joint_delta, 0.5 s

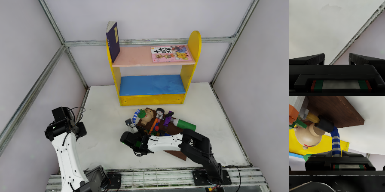R joints 72 121 79 -7 51 25, 286 123 91, 88 13 -46, -28 93 -26, 21. L joints 29 62 68 -72 -2 1, 197 417 217, 35 23 -91, -48 88 3, 42. Camera -118 62 877, 65 -1 -76, -3 -100 -2

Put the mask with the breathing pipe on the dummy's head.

R507471456510504512486 L500500500500500500501
